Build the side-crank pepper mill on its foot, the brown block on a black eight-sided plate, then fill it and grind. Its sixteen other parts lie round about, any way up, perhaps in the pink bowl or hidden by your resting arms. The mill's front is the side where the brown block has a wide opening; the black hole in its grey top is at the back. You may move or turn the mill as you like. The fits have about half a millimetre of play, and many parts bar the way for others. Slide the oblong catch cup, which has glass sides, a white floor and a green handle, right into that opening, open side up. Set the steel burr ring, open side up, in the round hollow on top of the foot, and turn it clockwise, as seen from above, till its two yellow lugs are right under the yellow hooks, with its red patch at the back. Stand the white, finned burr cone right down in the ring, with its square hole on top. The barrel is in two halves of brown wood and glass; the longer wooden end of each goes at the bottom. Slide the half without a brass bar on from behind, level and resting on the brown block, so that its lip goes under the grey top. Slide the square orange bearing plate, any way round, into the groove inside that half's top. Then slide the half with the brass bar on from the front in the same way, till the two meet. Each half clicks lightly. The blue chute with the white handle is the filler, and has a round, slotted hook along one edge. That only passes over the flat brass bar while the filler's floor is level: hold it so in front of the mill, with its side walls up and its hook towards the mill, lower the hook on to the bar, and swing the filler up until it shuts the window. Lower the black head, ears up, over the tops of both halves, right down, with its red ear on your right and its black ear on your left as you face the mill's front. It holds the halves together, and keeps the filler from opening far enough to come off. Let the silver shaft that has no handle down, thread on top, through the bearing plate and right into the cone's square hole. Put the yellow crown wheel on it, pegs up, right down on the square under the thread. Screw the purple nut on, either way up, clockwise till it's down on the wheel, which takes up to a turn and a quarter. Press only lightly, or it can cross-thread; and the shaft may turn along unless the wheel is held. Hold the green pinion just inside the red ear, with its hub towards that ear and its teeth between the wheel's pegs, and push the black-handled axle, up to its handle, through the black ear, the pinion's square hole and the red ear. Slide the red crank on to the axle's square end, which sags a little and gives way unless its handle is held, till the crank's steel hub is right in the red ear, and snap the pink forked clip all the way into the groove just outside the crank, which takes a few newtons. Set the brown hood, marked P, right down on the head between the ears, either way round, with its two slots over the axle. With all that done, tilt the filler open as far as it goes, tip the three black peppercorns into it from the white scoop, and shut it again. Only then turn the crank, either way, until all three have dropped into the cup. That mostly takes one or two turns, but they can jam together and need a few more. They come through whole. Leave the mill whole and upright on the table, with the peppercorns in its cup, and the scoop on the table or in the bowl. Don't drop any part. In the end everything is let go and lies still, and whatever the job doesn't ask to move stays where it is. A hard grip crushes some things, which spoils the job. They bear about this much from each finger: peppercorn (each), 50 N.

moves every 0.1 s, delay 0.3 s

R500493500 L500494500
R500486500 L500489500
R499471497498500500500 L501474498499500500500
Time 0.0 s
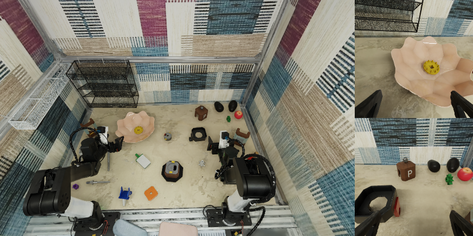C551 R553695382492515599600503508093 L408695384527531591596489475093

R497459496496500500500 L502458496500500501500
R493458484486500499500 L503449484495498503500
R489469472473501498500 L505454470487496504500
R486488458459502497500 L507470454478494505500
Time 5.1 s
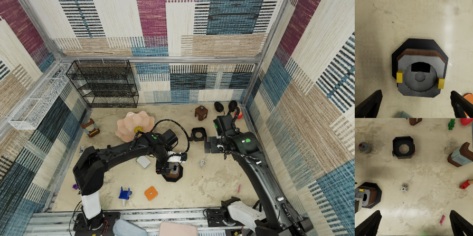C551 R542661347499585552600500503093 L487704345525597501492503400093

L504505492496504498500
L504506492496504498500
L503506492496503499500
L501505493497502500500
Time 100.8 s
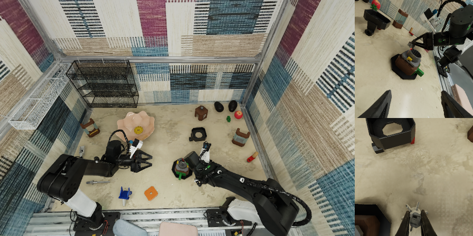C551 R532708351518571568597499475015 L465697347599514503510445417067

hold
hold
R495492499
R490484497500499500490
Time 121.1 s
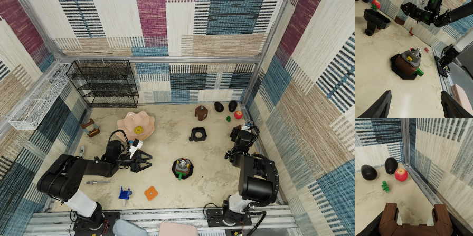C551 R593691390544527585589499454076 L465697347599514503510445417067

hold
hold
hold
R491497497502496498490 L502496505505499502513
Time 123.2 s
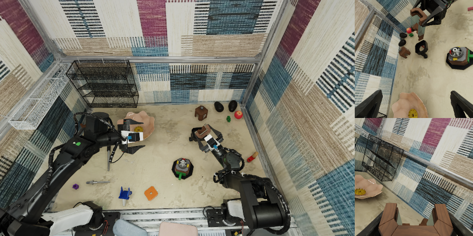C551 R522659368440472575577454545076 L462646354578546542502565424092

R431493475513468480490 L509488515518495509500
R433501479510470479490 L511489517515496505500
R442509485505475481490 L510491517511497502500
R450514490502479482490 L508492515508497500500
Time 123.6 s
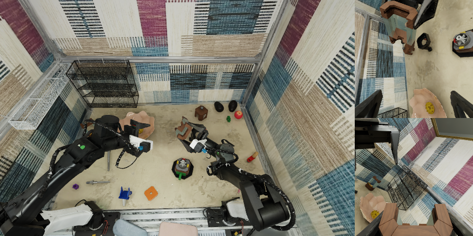C551 R499643356413467537549429551076 L468645352570551550486578439092

R465521496498486485490 L505491510506498499500
R475524501495491487490 L504489506505499498500
R485526504493495490490 L503489504504499498500
R489525507491498492490 L503490503503500498500
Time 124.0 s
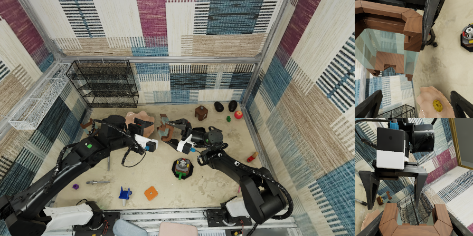C551 R481635349403475506524415547076 L471646356566551555483582445092

R492523507491499493490 L503491503503500498500
R493521508491500494490 L503491502503500498500
R494519507491500495490 L502491502503500498500
R494518507491501495490 L502492501
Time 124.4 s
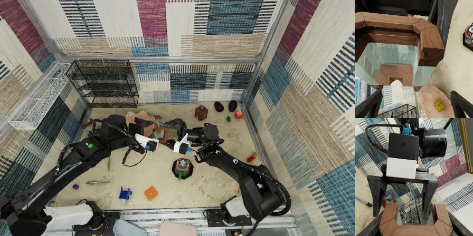C551 R478637347402481499517413546076 L471645356566550556483582446092

R495516507492501496490 L501494501
R496512505494501497490 L500496500
R498508505496501498490
R499504503497501499490
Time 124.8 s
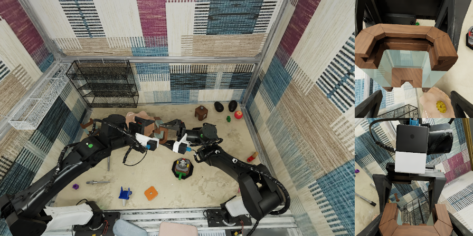C551 R477639348401483499514414549076 L471644357567548557485584447092

R500500502
R501498501
R501498500
R501498500
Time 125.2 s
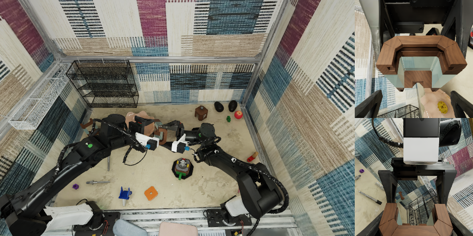C551 R476642349401486500512416553076 L472643357567547557485584448092

R501498499
R500498499
R501498499
R501498499
R500498499
R500498499
L502502501
L505505503499499500500
L510509507
L514513511498498500500
L516514514
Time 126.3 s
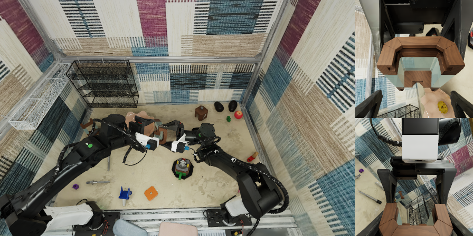C551 R476642349401486500512416553076 L472643357567547557485584448092

L515513515498498499500
L512508512499498498500
L510504510500499497500
L508501507500499497500
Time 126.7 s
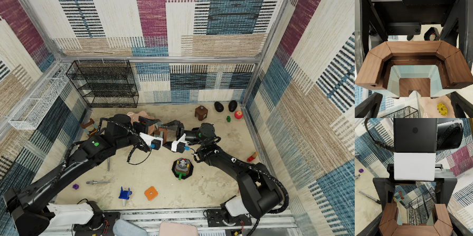C551 R476642349401486500512416553076 L475647359566549557483583447092

L506501505499499497500
L505502503
L504503502
L504503502
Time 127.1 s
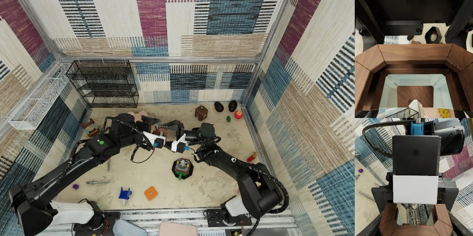C551 R476642349401486500512416553076 L477648362566549557484584448092

L504503502
L503503502
L502503501
hold
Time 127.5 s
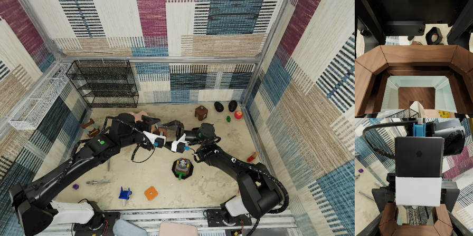C551 R476642349401486500512416553076 L477648362566548558485584447092

hold
hold
hold
hold
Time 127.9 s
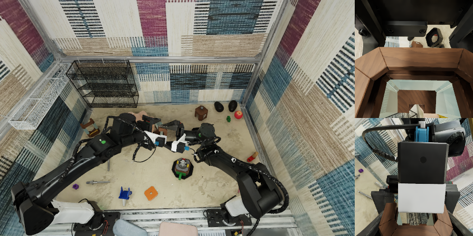C551 R476642349401486500512416553076 L478648362566548558487583446092

L500502499500500501473
L500502499500501501473
L499502499500500501485
L499501500500500501490
R500500500500500500517 L499501500500500501490
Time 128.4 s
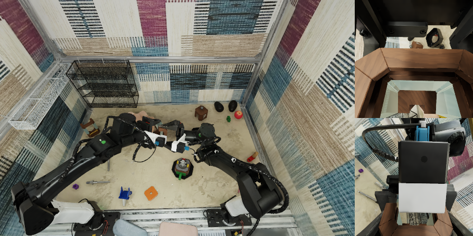C551 R476642349401486500512416553076 L478648362566548557486583446078

R500500500500500500517 L499501500500500501490
R500501500500500500513
R500507501
R500507501
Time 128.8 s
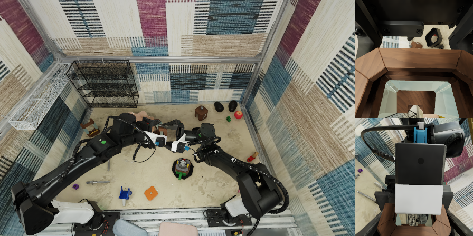C551 R476641349401485500513415551085 L478648362566549557486583446076

R500507501
R504507502
R509508503
R518510502
R527511501
R531512501498501498500
R531511500498500498500
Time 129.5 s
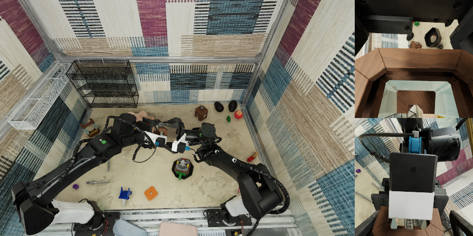C551 R477640349401484500514415550092 L478649362566549557486583445076

R520509498497499498500
R510513497495497497500 L501496501
R502516497493497497500 L502494501502500497490
R501518498492497496500 L502493501502500497490
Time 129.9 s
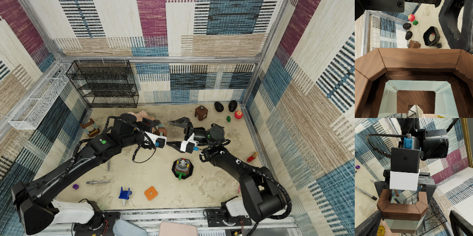C551 R486640350402483502516413547093 L477650362565551557484582445076

R501519500492498496500 L502493502502500497490
R501519501492498496500 L502492502502500497490
R500516501493498497500 L502492502502500497490
R499512501494499497500 L502493501502500498490
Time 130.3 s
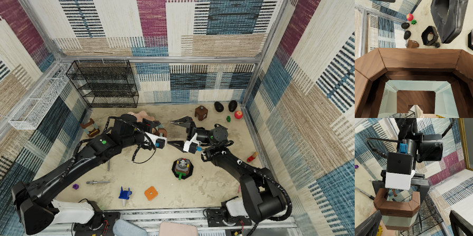C551 R488639349402482501517413546093 L477651362565552556483581444076

R499508503495500498500 L501495500
R500506503497500499500 L501496500
R500503502 L500498499
R500502502 L500498499
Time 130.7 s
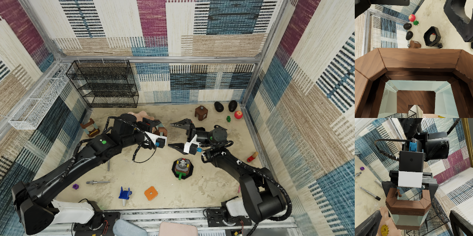C551 R487642348401485500513415551093 L478649362566549557485583446076

L500498499
hold
hold
hold
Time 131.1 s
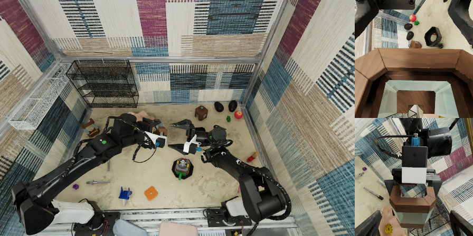C551 R487644349401485500513416553093 L478649362566549557485583446076

hold
hold
hold
hold
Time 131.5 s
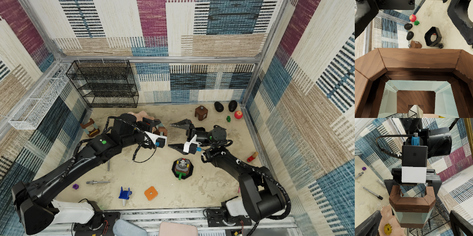C551 R487643349401485500513416552093 L478649362566549557485583446076

R504504500498502499500 L504504500498496496490
R508508501496503499500 L508508501495492492490
R521521502489508498500 L516520502491484485490
R533529501483513497500 L520530505487477480490
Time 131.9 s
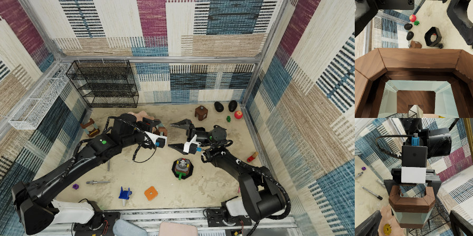C551 R487643349401485500513415552093 L478649362566549557485583446076

R543537500479517496500 L524537509484470476490
R546540502476519496500 L526538515483466473490
R548546505473520496500 L527540519482461470490
R550552506470521496500 L526541519481458468490
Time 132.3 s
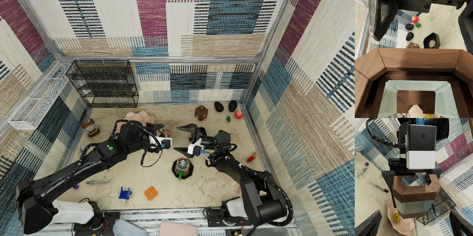C551 R495652349401489511516422560093 L484655360565546560502578438076

R547551504470519496500 L525540519481457467490
R543550501472516496500 L523539518482456466490
R536547499475513496500 L520534518484457467490
R533546496476511496500 L520526518486459468490
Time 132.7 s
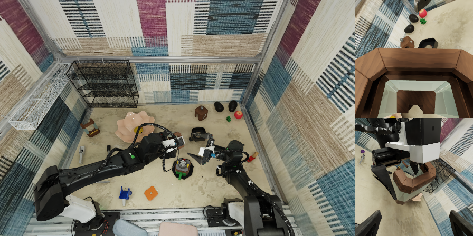C551 R513665351407498537530438572093 L494669360556545570539559430076

R527542493479508497500 L517519517488462470490
R523535492482506497500 L514518515489465474490
R518526493486504498500 L508521511490469480490
R516520494489504498500 L503528507491473486490
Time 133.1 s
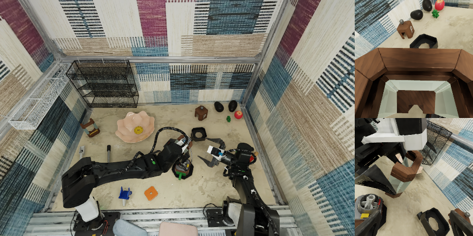C551 R527679354417513554545457578093 L504684362542548577575530441076

R511513495493502498500 L495531502493479493490
R506508496496500498500 L490532499496484498490
R502501498 L486529497498488502490
R500497499 L485527496500491505490
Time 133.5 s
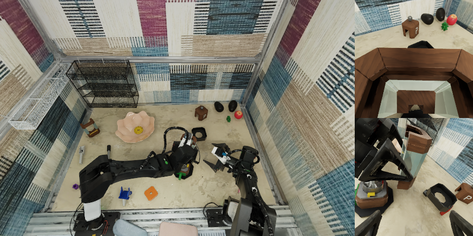C551 R535689352423524559552470580093 L511688363534547581592502460076

R500495499502498499500 L483530495501492507490
R500495500503499499500 L482533495501493508490
R499494501503499499500 L483531497502494508490
R499494501503498499500 L485527499502494508490
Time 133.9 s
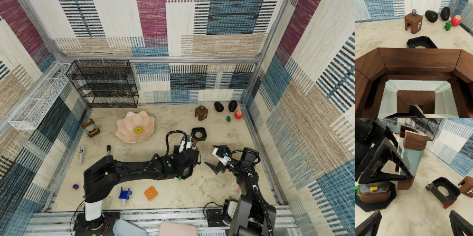C551 R536691351423527558552474581093 L511692361532548582594494467076

R499494500503498499500 L486521501502494508490
R499494500503499499500 L486517503502495508490
R498497499 L486516503502495509490
R498498499 L486517503502495509490
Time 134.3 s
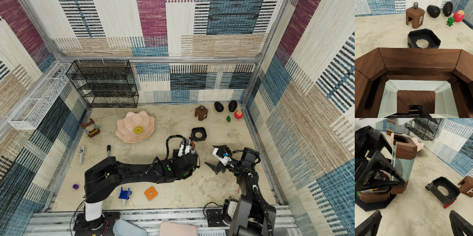C551 R536691352423527558552473581093 L510696359531549582595493468076

L485517503502495509490
L485517503502495509490
L486516503502496509490
L489512502502497507490
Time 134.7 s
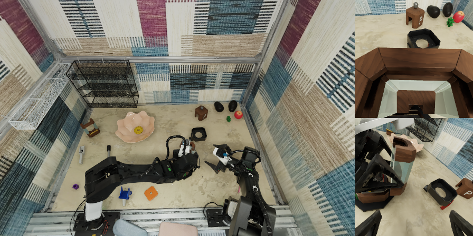C551 R537690352423526559552470580093 L510696359531548582595492469076

L493506502501498505490
L496501501501499503490
L498499501
hold
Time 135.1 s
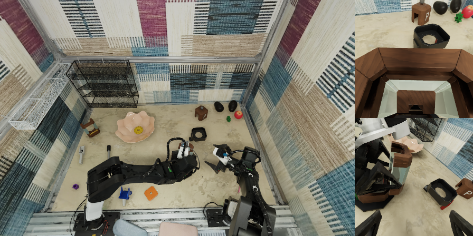C551 R537690352423526559552470580093 L507700359524549584596499473076

hold
R499501498
R500501499
R500501499
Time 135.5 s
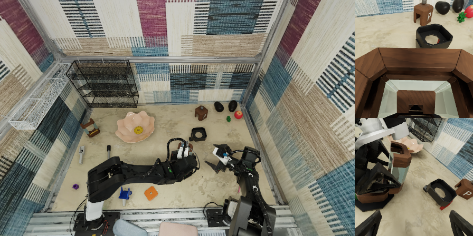C551 R537690352424526559551470580093 L507700359523548584596500473076

L501498500
L502498500
L501498498
L501498495500500498490
